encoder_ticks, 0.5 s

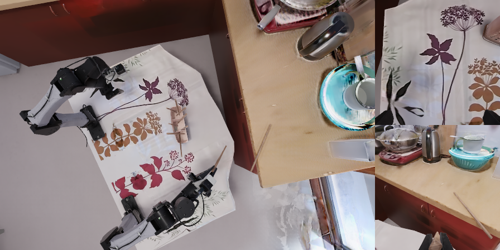R joints 8 90 102 -24 -10 -2, 481 -185 440, 93 30 -22, 31 -95 -1, 9. L joints 12 76 98 -84 7 11, 273 324 307, 45 -1 -89, 0 -100 1, 92. Camera 439 -45 1285, 3 6 -100, 90 -44 0
2135,3075,3207,1780,1937,2021,9,2188,2917,3160,1089,2124,2169,92

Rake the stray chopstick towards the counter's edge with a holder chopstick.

2228,3060,3304,1609,1978,2004,0,2188,2917,3160,1089,2124,2169,92
